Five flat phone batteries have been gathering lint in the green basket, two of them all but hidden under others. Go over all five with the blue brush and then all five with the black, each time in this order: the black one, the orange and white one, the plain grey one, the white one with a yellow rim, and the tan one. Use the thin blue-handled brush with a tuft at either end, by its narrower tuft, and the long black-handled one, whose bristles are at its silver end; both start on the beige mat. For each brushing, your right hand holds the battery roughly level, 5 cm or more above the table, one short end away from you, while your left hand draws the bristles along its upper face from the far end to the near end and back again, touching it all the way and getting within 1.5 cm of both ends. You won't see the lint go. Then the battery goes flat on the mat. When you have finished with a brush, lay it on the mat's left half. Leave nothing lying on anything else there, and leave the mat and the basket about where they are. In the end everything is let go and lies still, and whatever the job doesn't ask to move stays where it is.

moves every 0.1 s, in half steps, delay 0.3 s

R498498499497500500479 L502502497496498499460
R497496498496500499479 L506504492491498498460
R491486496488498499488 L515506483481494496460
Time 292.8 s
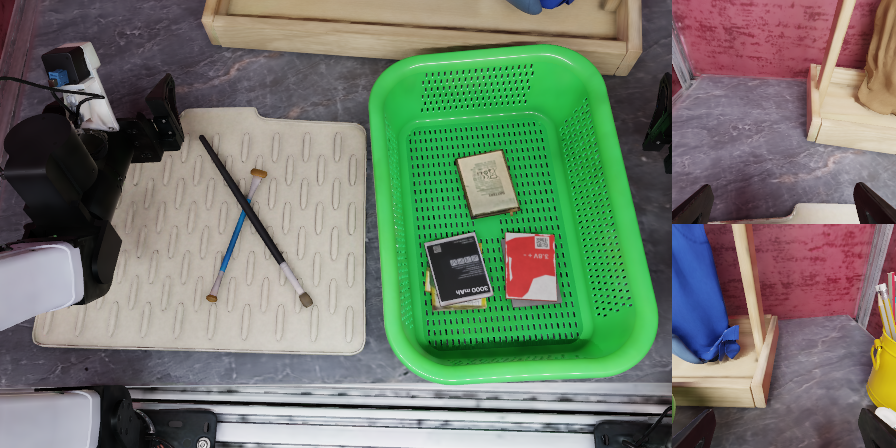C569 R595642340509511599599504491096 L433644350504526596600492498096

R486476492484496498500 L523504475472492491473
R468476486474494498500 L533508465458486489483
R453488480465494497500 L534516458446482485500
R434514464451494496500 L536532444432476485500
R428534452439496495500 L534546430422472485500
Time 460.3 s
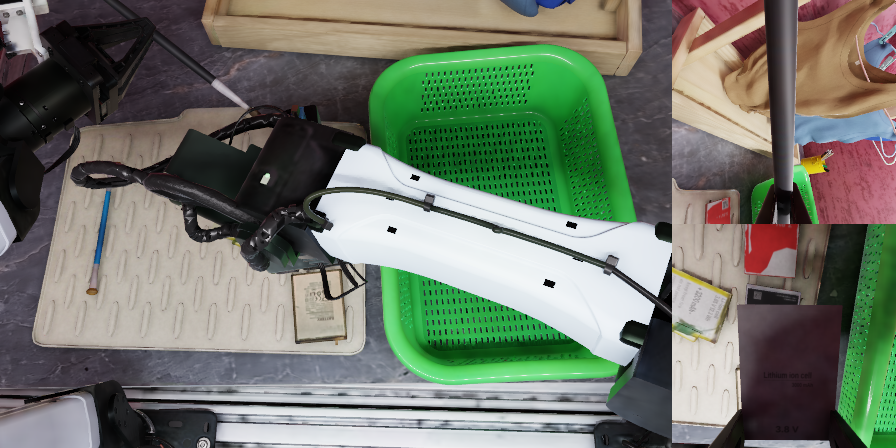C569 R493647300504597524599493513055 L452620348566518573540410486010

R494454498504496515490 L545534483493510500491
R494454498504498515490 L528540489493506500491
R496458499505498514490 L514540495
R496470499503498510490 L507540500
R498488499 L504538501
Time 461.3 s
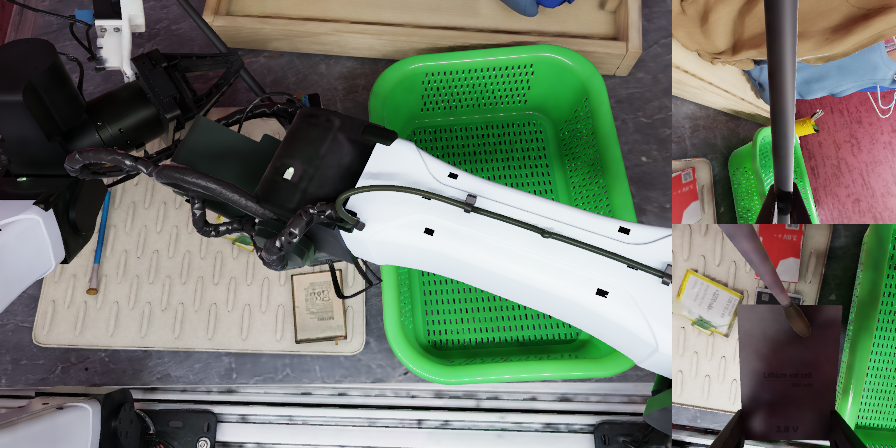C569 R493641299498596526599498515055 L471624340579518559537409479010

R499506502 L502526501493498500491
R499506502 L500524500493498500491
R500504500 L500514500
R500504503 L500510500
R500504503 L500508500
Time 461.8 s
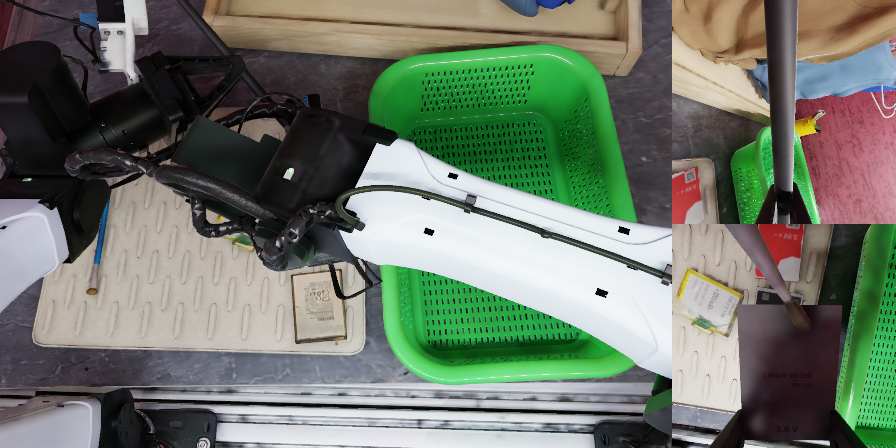C569 R493641299497597526599499515055 L471625340579519559536409480010

R500504503 L500508500
R500504503 L500506500
L500506500
hold
hold
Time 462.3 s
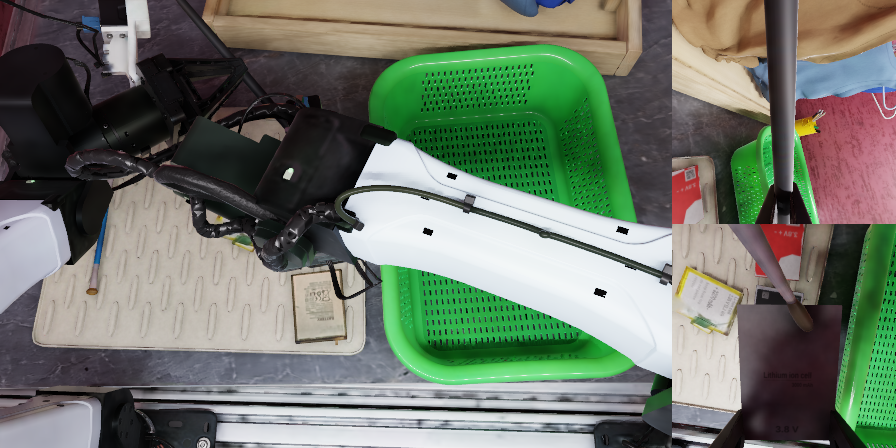C569 R493642299498597526599498515055 L471626340579519559536409481010

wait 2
L500506490
L501510481
L504508464
R499492504 L507500450
R498488506 L511492441
R498488506 L509492440
R496488505 L507494446
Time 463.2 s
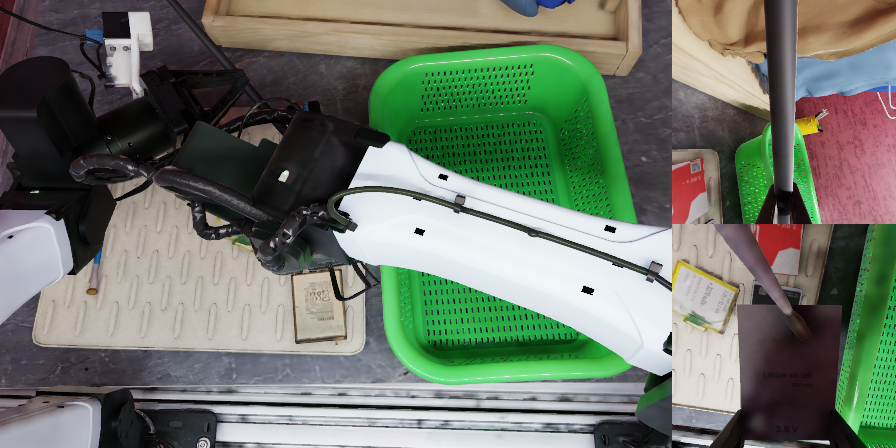C569 R493643299499597524599497515055 L471629337578520559536408483010

R498488503 L504496454
R497490500 L504498464
R497490500 L504498471
R498490499 L503500480
R498490499 L501500486
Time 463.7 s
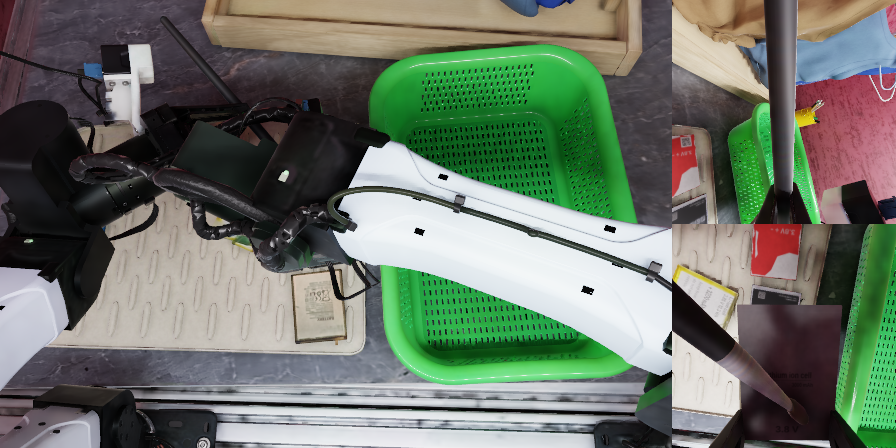C569 R493643299499597526599497515055 L473627327579519559537409480010

R498492499 L500502490
R500494497 L502502491
R500494497 L500502493
R500494497 L500504493
R500494497 L500504493
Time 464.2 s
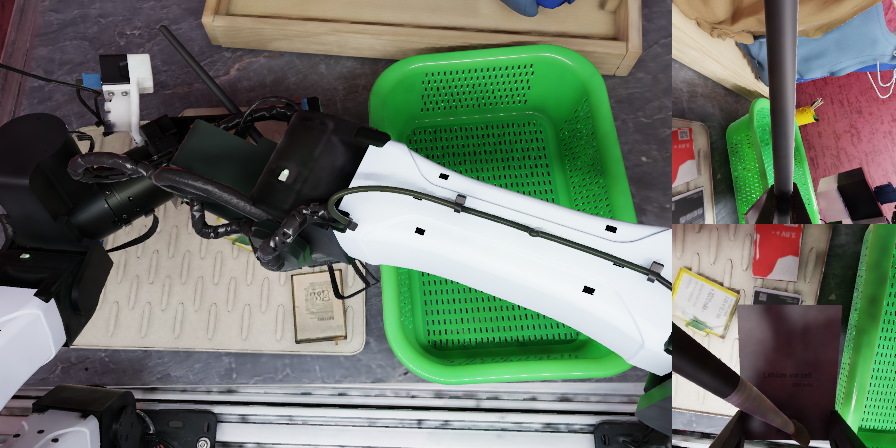C569 R493643300499596526599497515055 L474627324578519559537409480010

R500494497 L500504493
R500496497 L501504496
R500496497
R501496498
R501496498
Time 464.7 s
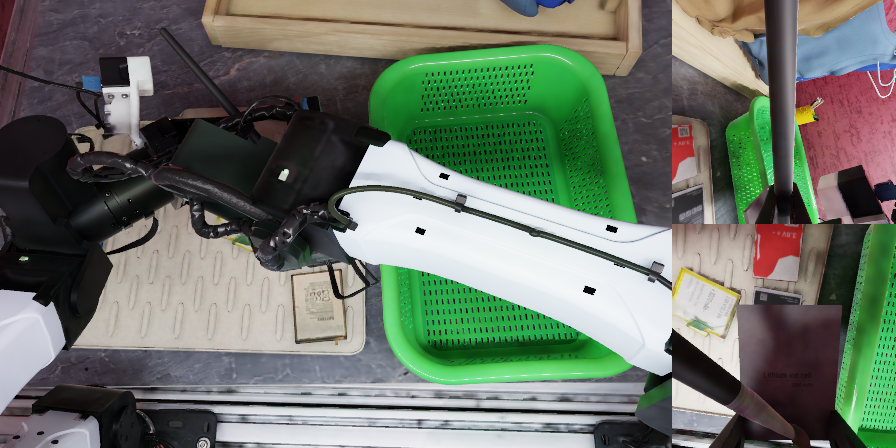C569 R493643300499597526599497515055 L474627324578519559537409481010

hold
hold
hold
hold
L500500500
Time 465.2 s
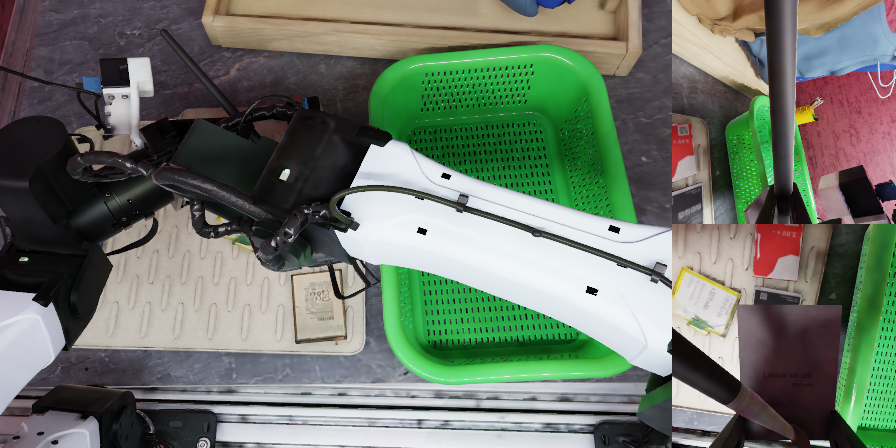C569 R493642299499597526599497515055 L474627323578519559536409482010

L500498503
L497500510
L496500519
L493500540
L490498557
R498498503 L485494571506496502491
L478490583510492503491
L472486591514490505491
L472482596516488505491
L469478599518488506491
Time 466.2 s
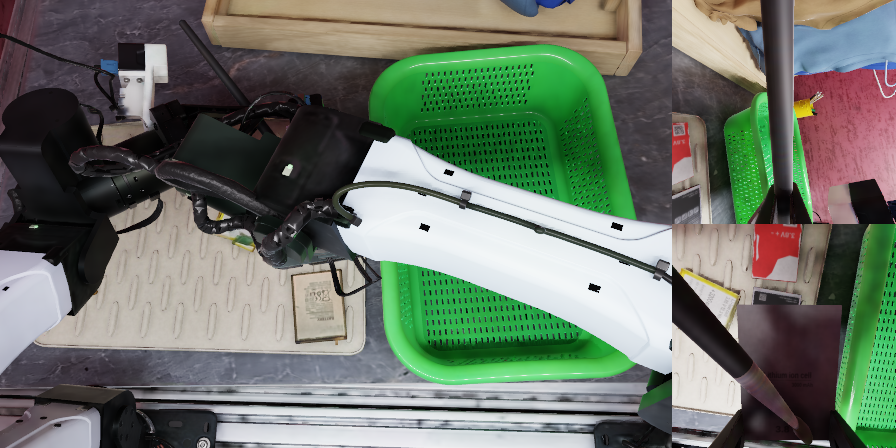C569 R493642300498597526599498514055 L475629328582521553533407486010

L469478599518488506491
L442466589518480506491
L417458576518472506491
R493506492 L381454561515462506491
R484516488500498497490 L362454553512456504491
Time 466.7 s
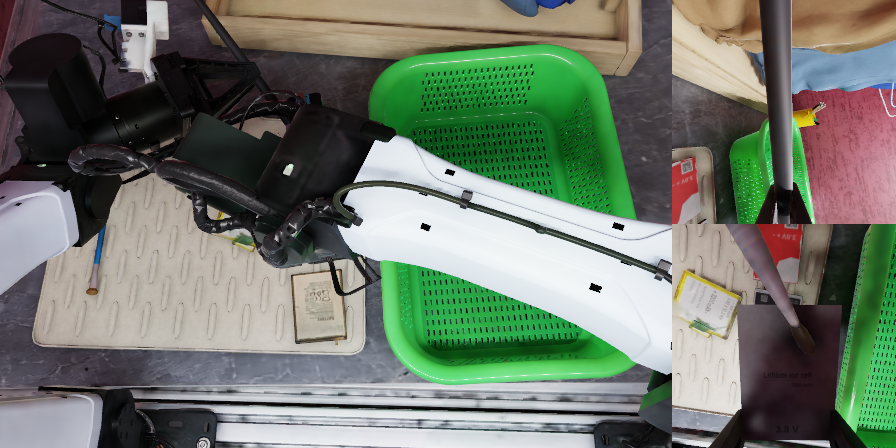C569 R493642300498597526599498514055 L473630342582522553533407486010

R461542469496494495490 L371450544512460501491
R441566452495492494490 L387440536514466501491
R415592437494488491490 L420438528514476501491
R398620430494488488490 L442438525514482501491
R398642433492490487490 L466440520514490501491
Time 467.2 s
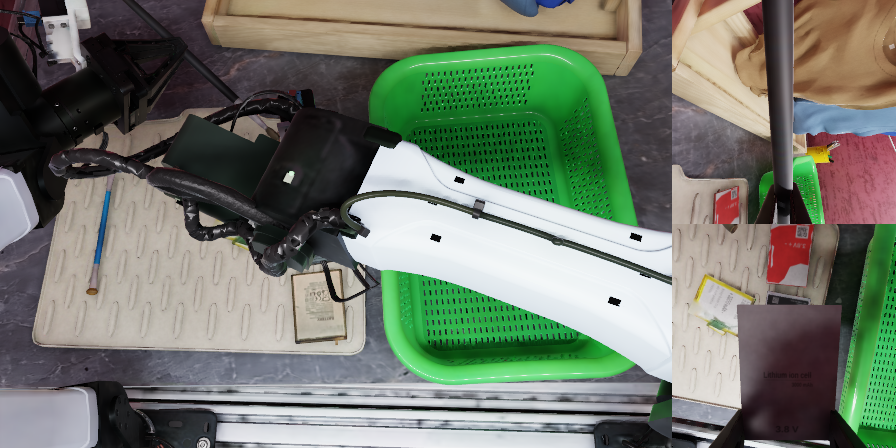C569 R490638298493596529599502517055 L451630351567525571539408495010

R409648438492492487490 L475442517516492499491
R436640458494498488490 L481444516517494500491
R457630474495502489490 L483444517517494500491
R481616486495504489490 L483444517517494500491
R490606493497504490490 L483444517517494500491
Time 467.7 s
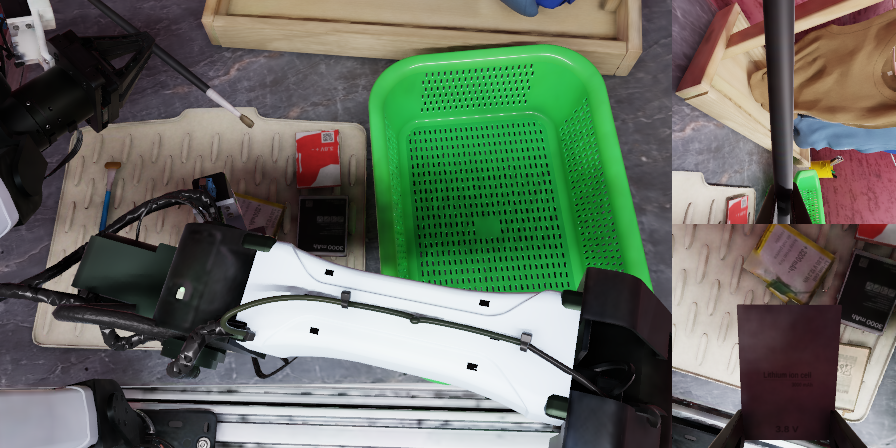C569 R470651284490596527596502527055 L444630352561525575540408498010

R500598497495502489490 L485446514516496499491
R508598496496502485490 L490458510513496499491
R514596495495502484490 L495478506506498499491
R516596495496502482490 L500496503
R520592493494502481490
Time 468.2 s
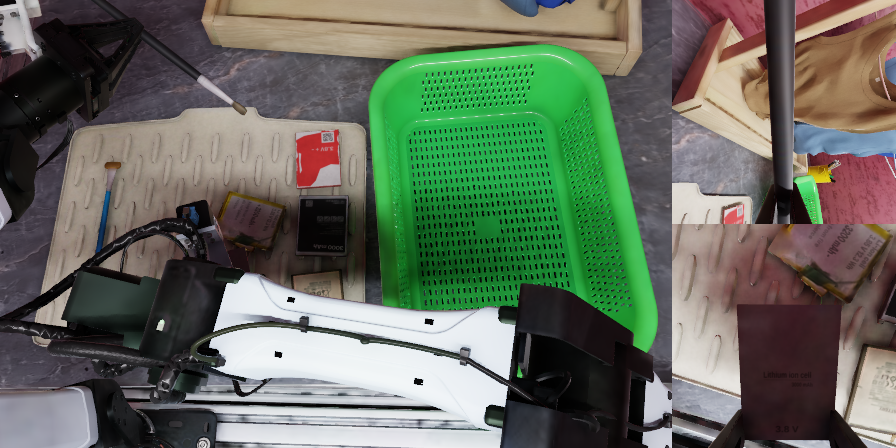C569 R465659283488595528596505527055 L442624354560521577541409494010

R520588493494502481490 L500504500
R519586491494500481490 L500506500
R520586493494500481490 L500504500
R520586493494500481490 L500504500
R522586491494500481490 L500504500
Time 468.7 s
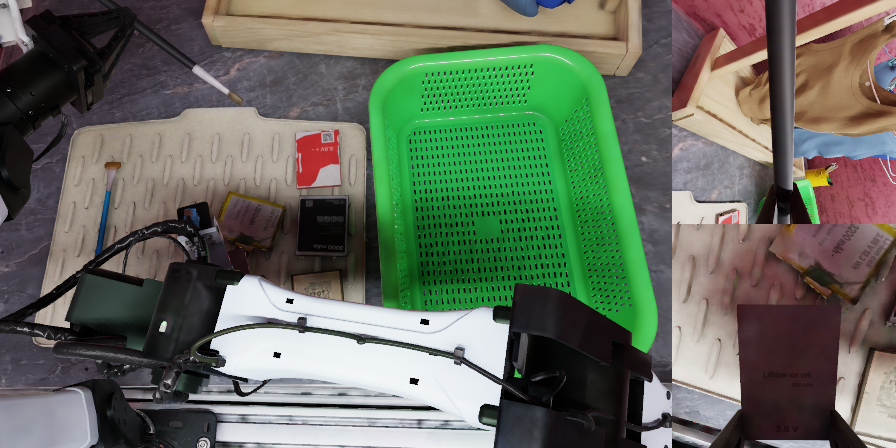C569 R464660283487595528596505526055 L442622354559519578540409492010

R519576491494500481490 L500506500
R515554493495500486490 L500506500
R506526495498500493490 L500506500
R501502496 L500506500
R500498497 L500504500
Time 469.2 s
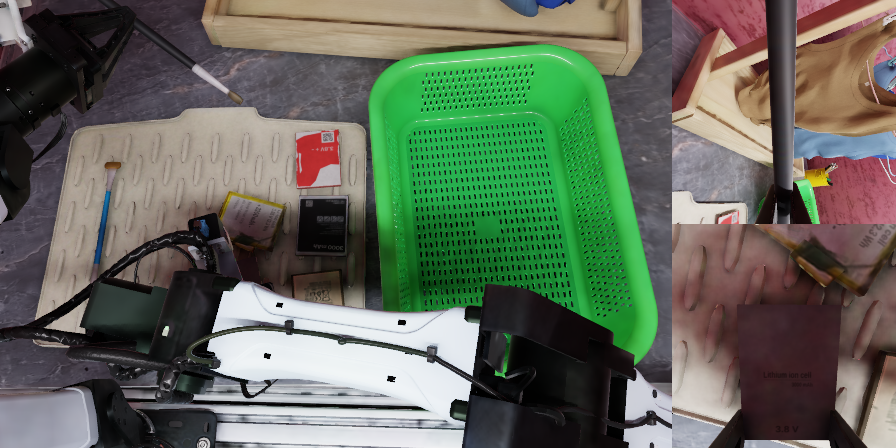C569 R466669282494596527597499526055 L442622354559519578540409492010

R500498497 L500504500
R500496497
R500496497
R500498497
R500498497
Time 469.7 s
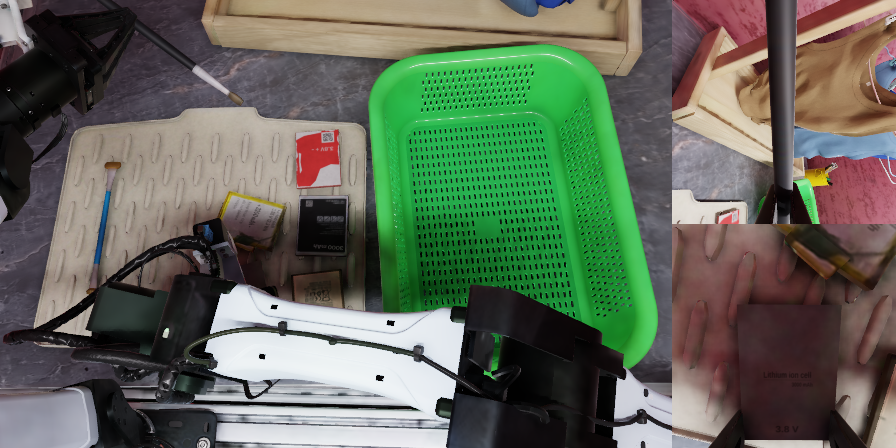C569 R467671282495596526597498526055 L442622354559520578540409493010

R500496497
R500496497
R498496499
R497496498
R497496498
R497498498
hold
R499498504
R499498504
R499498504
R499498504499502502530
R499498504499502502530
R500498503500500500519
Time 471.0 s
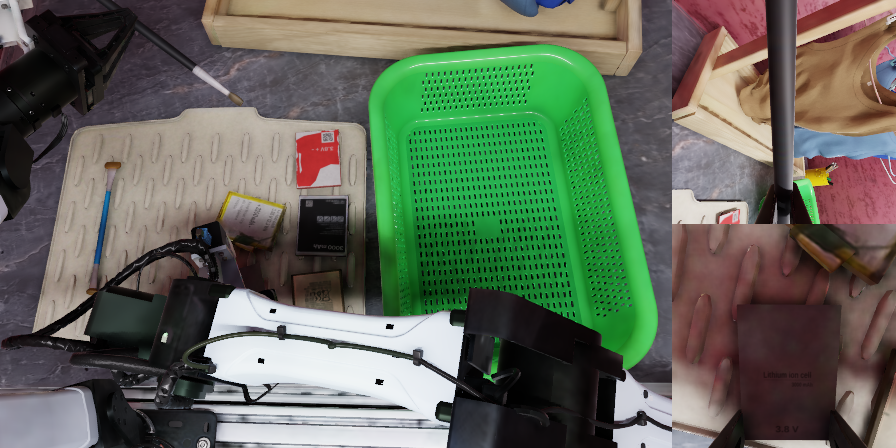C569 R466671281495596526596498526055 L442622354559520578540409493010

hold
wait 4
R500488500
R500476500
R502448504500498500500
R504428508500494500500
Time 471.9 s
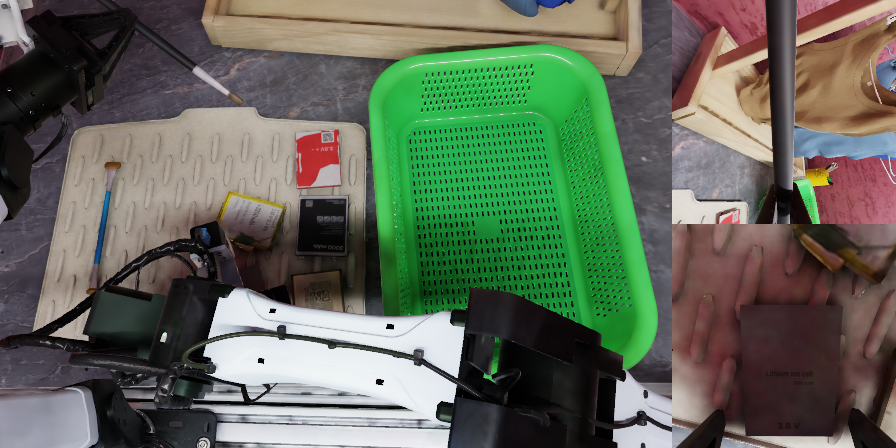C569 R466671281495596526596498527083 L442622354559520578540409493010

R509428524500478500500
R516434542500464497500
R525452563500444497500
R524460579500430500500
R520472581500418503500
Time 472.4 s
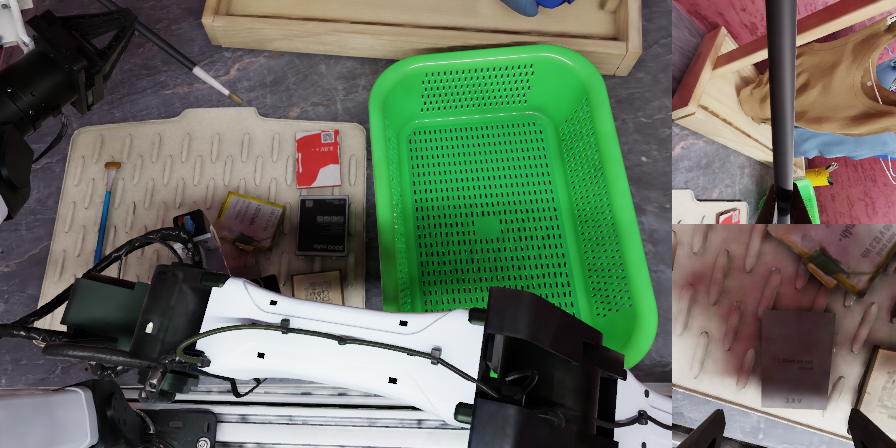C569 R465662282492596526595499532083 L442622354559520578540409493010

R511484580501410506500
R504494575501406506500
R499498572501404506500
R498498560501412508500
R494500552501420508500
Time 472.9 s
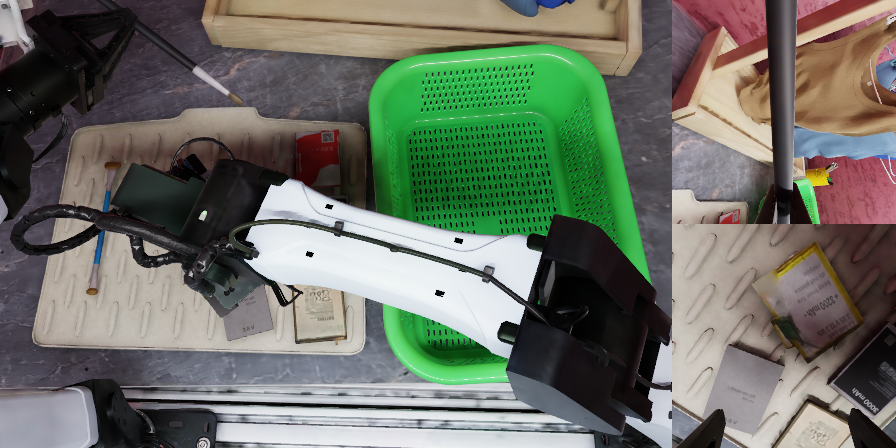C569 R471659299487597519576498565083 L442622354559520578540409493010

R488506536500438507500
R486512522499452504500
R489520505497468500500
R495522494496480499500
R498520493496488499500
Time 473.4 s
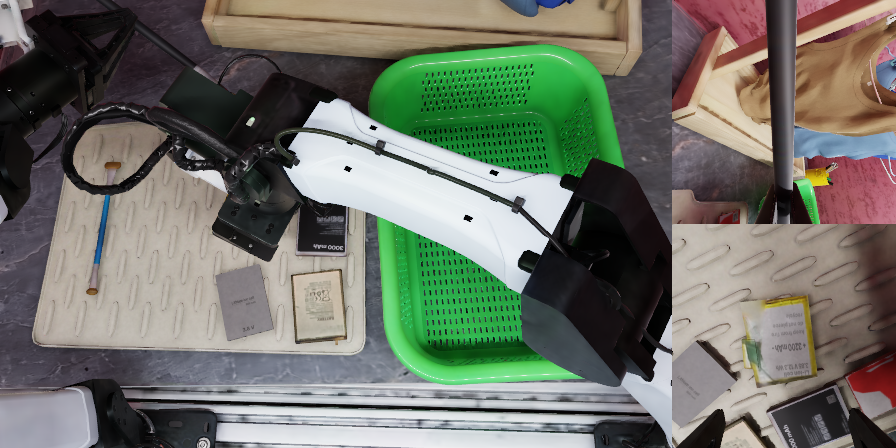C569 R473657312477597512542499591083 L442622354559520578540409493010

R496516495496494499500
R498516496496496499500
R498516496
R497516498
R498512499
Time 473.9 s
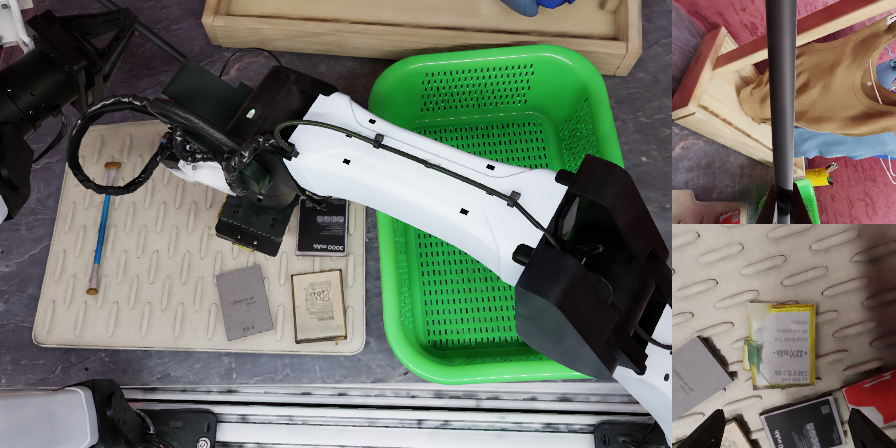C569 R472658312476597510533498595083 L442622354559520578540409493010

R497506500
R499500502
R498498503
R499498504
R499498504
